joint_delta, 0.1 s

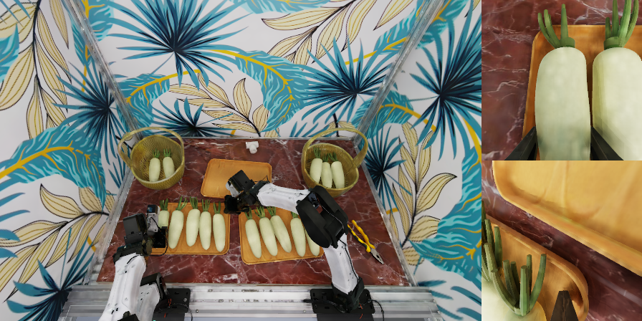R joints 44 124 85 -23 -21 37, 316 94 19, 4 57 -82, 23 -81 -55, 0. L joints 19 47 17 -25 11 14, 219 343 39, 58 0 -82, 1 -100 1, 47. Camera -100 37 889, 62 0 -79, 0 -100 1

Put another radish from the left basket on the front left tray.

R500515491470516497500 L497529475547495500484
